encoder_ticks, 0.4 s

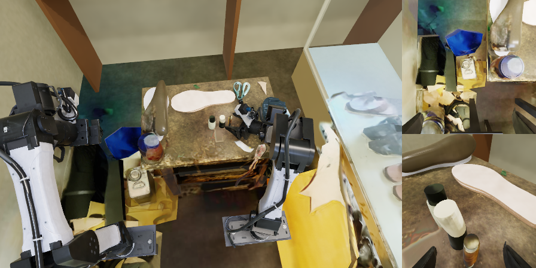R joints -17 118 50 22 -62 -43, 424 -203 41, 57 75 -33, 80 -60 0, 69. L joints 12 77 98 -85 6 11, 269 269 309, 45 -1 -89, 0 -100 1, 92. Camera -83 -43 896, 47 -3 -88, -10 -99 -2
1854,3396,2616,2301,1342,1563,69,2180,2921,3167,1075,2115,2169,92

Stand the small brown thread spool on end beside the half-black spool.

1819,3340,2624,2176,1316,1501,70,2180,2921,3167,1075,2115,2169,92
